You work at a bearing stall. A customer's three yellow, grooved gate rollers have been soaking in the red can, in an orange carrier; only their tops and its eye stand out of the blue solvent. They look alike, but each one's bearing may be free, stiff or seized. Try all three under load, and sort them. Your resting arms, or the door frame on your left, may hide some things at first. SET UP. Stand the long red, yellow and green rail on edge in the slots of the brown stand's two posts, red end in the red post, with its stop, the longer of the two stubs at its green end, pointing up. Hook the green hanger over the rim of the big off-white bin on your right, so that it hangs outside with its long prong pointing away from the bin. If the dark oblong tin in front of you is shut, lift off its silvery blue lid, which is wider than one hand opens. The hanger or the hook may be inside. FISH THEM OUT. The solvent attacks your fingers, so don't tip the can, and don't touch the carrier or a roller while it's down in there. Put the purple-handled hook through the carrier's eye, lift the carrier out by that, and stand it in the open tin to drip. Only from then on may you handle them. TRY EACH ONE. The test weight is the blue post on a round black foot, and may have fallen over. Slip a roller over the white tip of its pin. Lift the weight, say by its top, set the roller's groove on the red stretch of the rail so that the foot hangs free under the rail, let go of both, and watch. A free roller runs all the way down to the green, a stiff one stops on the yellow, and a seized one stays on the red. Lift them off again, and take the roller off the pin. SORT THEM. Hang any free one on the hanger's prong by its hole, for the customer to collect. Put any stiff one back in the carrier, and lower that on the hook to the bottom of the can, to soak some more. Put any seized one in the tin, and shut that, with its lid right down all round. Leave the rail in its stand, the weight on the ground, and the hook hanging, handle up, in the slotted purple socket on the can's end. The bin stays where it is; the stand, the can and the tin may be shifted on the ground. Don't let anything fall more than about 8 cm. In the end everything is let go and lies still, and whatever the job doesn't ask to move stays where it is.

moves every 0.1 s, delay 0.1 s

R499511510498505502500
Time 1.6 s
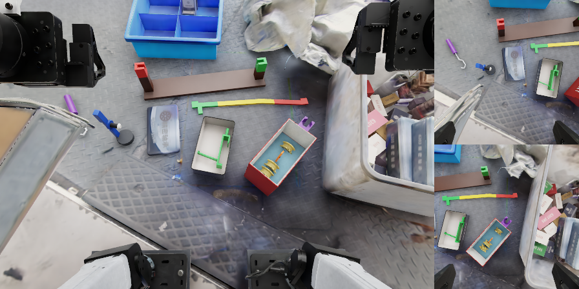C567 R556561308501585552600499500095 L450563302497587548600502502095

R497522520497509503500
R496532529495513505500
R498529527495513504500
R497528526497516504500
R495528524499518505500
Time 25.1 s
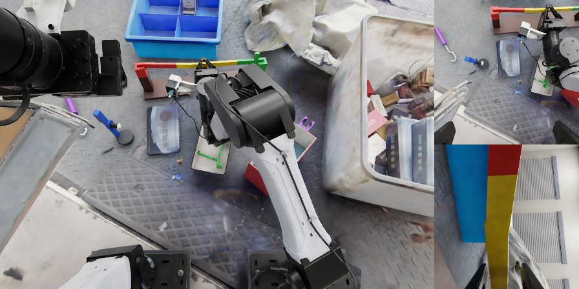C567 R489639376484510598505401511034 L455572303497590543600499510095

R503479476 L512530507499481497500
R501459481504500503500 L513533507498480497500
R500440489507500504500 L511533507497480498500
R503436491507501504500 L513536508496480498500
R503448493505501504500 L509530507496483499500
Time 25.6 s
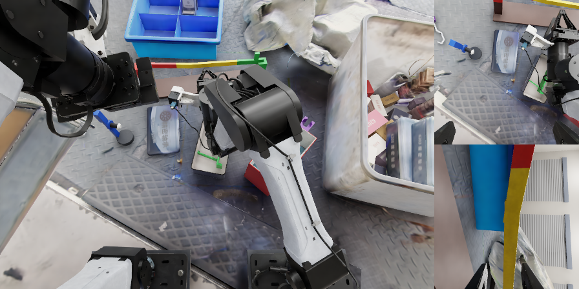C567 R492636367483515597503401515034 L463586304494593535596496527095

R513461503504500502500 L510533506496482499500
R522471513 L512534504496481499500
R528476518 L515537503496481498500
R533471523 L515539503495481498460
R529464526504498501500 L515538503496480498460
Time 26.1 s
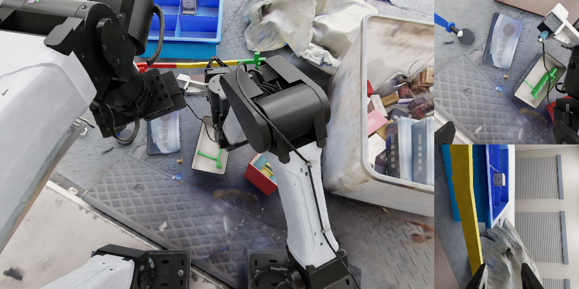C567 R501629370486514598504401514034 L470600305492596526590495544075

R524458528505497502500 L515537503496480499465
R513462521505496502500 L510527502498484500485
R516464520504496501500 L510528501497484499492
R520466520503496500500 L512531500497483498500
R526464524503497500500 L516538499495482498500
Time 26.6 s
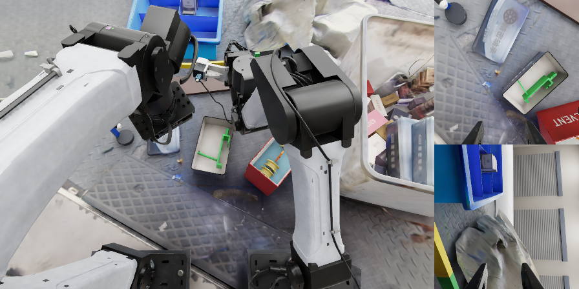C567 R510624378485512598504401513034 L476610306492597521581494558041

R532466525503498501500 L519542497493481497500
R532470525502498501500 L520542498493480496500
R527474522502497501500 L520540498494481496500
R516475515501497500500 L520541496494480496500
R508475509501496500500 L520542494493480496500
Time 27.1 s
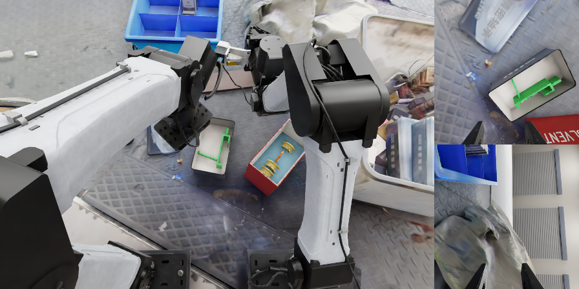C567 R525618388486511598505401512034 L485626307493599512566496575041

R502477504501497500500 L517540494493481497500
R499474503502497500500 L516539494493481497500
R498471503504498500500 L515536494494482497500
R497469504504498501500 L513533493494484498500
R498468504505498501500 L510528492494486498500
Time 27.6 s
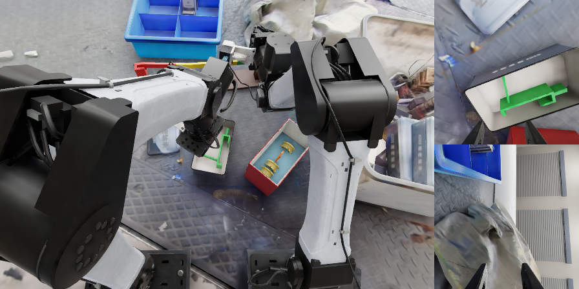C567 R526620389485515598504401516034 L492639307496600506552497586041

R498468504505498501500 L506525493495489499500
R499468503505499501500 L502521493496491500500
R500471503505499501500 L499520492496493501500
R500482502504500501500 L497518491496495501500
R501496501 L497517490496496502500
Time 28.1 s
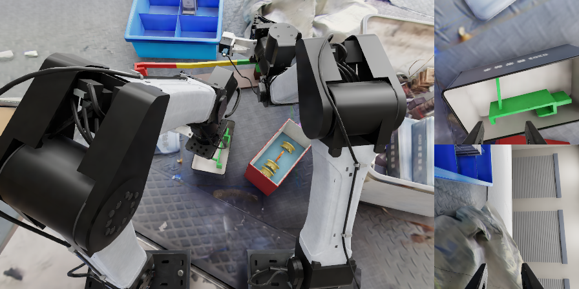C567 R525611390483509598505401510034 L495646308499600505541496591041

R501506500 L496516490495496502500
R501507499 L496516490495497502500
R501507499 L496516489495497502500
R501507499 L495513489495498502500
R501507499 L495510488495498503500
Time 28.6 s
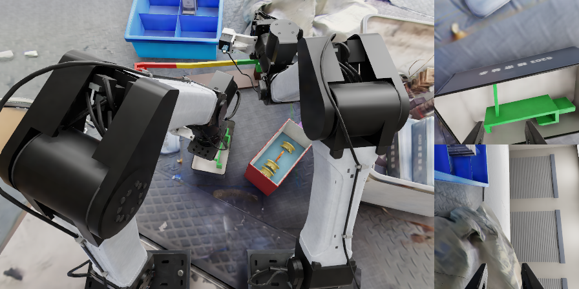C567 R525610390483509598505401510034 L496649309500600505539496592041

R501507499 L494508488495498503500
R501507499 L494508488495499503500
R501506499 L494508488495499503500
R500506499 L494508487495499503500
R500506499 L494507488495499503500
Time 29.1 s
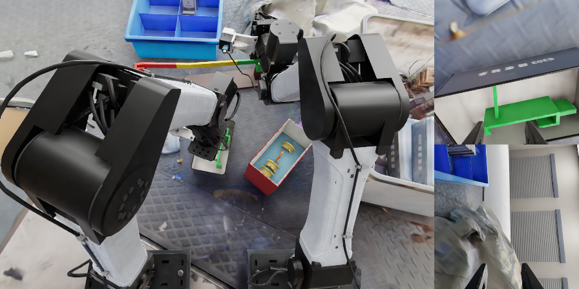C567 R525610390483509598505401510034 L496650308500600504538496592041

R500506499 L495504491496500502500
R500506499 L497501495
R500505499 L498500497
R500502500
hold
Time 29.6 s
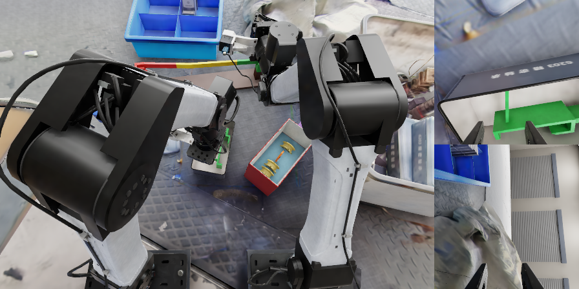C567 R525612390483510598505401511034 L495652306498600500537500593041

hold
hold
R500493503496500507506 L501512504
R500486506492500514506 L502523508500499500500
R501477508488500519500 L502527510
R502462510487501522500 L504523513
